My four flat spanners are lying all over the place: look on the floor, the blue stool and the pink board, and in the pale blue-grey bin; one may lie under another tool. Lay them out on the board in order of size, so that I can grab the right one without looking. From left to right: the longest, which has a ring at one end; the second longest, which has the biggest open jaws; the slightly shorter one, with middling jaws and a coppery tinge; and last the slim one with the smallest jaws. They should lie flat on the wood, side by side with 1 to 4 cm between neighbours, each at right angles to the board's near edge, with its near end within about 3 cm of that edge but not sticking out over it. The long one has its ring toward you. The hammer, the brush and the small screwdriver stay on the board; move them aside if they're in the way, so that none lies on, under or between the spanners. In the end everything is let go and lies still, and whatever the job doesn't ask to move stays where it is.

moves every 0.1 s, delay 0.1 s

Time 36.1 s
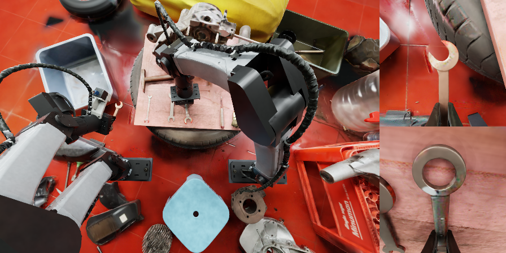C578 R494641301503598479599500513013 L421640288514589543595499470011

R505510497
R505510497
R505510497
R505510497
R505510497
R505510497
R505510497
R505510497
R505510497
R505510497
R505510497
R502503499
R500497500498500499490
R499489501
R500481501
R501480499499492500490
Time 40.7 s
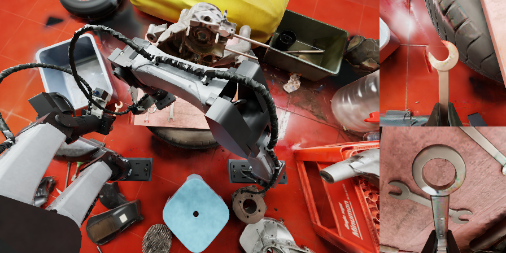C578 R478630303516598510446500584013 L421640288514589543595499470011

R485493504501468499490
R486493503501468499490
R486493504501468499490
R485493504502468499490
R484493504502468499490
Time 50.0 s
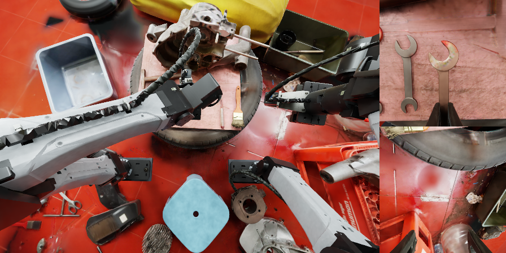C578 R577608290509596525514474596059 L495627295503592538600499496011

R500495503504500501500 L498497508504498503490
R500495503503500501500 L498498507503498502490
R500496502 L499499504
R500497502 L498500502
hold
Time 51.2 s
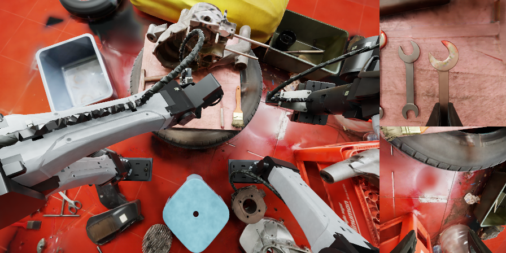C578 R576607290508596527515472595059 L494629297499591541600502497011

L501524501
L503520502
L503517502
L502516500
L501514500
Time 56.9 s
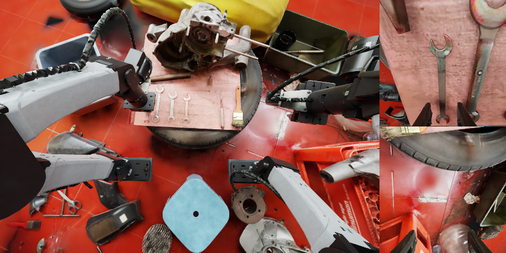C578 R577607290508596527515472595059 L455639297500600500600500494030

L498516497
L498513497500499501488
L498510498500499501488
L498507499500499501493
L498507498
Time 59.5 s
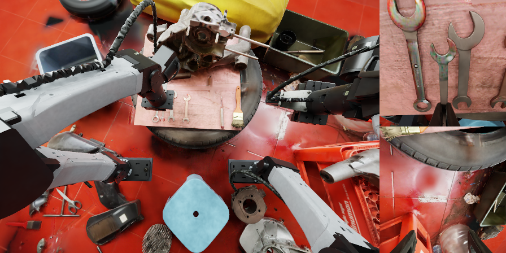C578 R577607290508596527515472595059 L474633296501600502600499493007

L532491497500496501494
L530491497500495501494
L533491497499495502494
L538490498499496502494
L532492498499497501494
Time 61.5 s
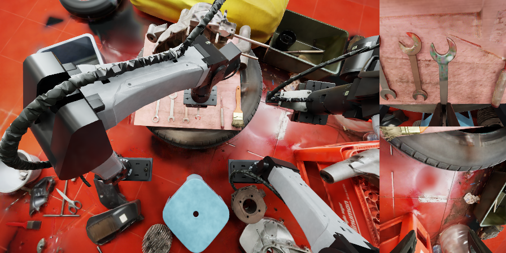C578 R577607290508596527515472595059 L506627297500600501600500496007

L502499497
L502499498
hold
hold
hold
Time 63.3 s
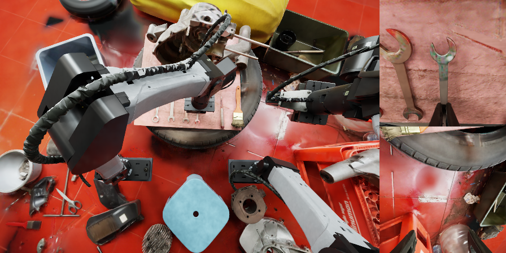C578 R577607290508596527515472595059 L506638295499600500600501497007

L500514500
L499514500
L499511500501500499522
L499508499501500499522
L499506500501500500516
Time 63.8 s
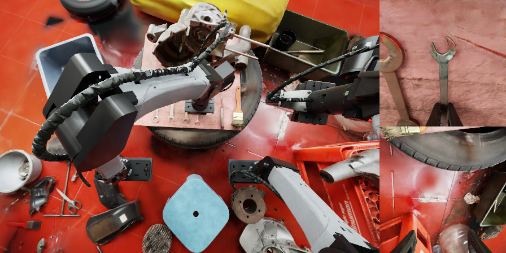C578 R577607290508596527515472595059 L506641295499600501600501497019

L499504500
L499498500
L499492499
L499480499
L499468499
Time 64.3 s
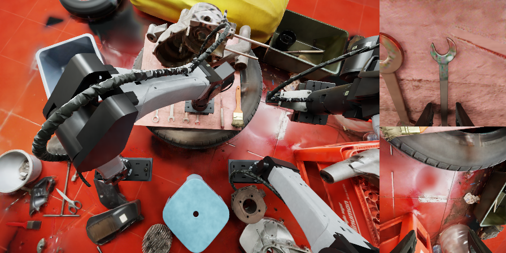C578 R577607290508596527515472595059 L506641295499600501600501497027

L495451495501500499533
L489438490501500498533
L479433481501500499518
L473434475
L467442468
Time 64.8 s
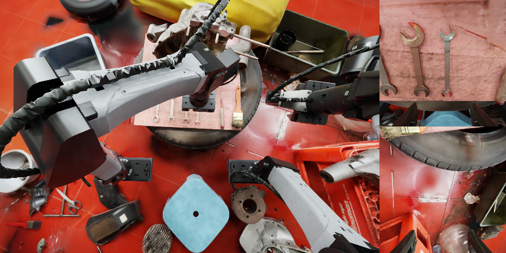C578 R577607290508596527515472595059 L504625293500600502600500497060

L463448465
L460452463
L458456461
L467472470498499502500
L478486481498499503500
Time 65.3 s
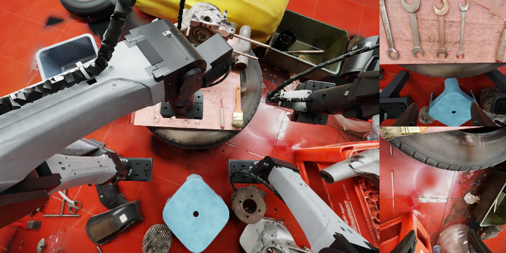C578 R577607290508596527515472595059 L493604282502600504600498496060

L487498490497499503500
L492501494498500502500
L494501496
L495501496
L496500497
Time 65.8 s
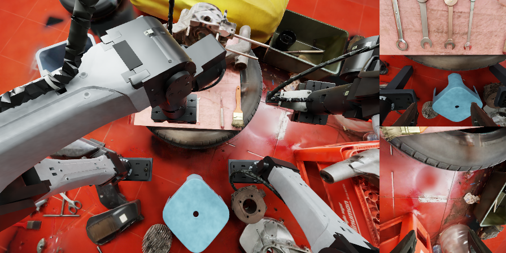C578 R577607290508596527515472595059 L489602279500600502600500497060

L498499498
L499498499
L499497500
L500497500
hold
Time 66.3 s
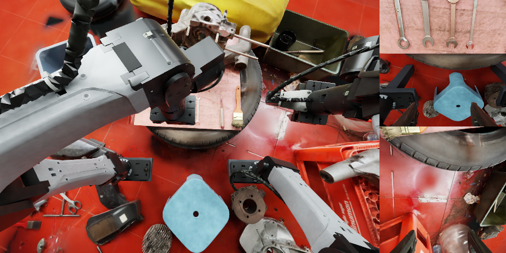C578 R577607290508596527515472595059 L489603278499600501600501497060

hold
hold
hold
hold
hold
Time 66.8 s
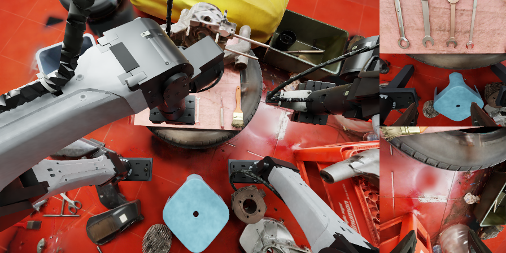C578 R577607290508596527515472595059 L489602278499600502600501497060

hold
hold
hold
hold
hold
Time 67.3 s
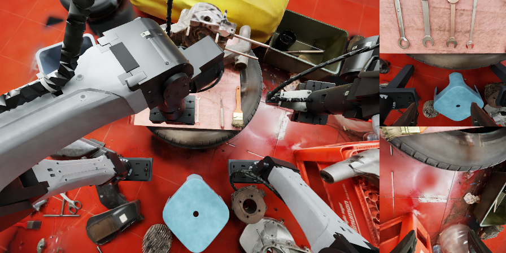C578 R577607290508596527515472595059 L489602278500600502600501497060

hold
hold
hold
hold
hold
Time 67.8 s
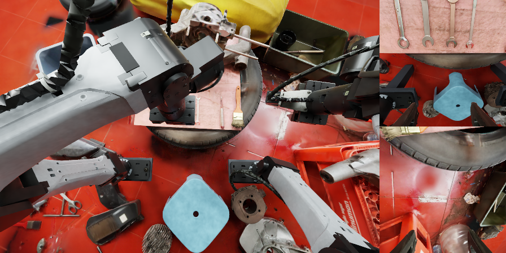C578 R577607290508596527515472595059 L489602278500600501600500497060

done
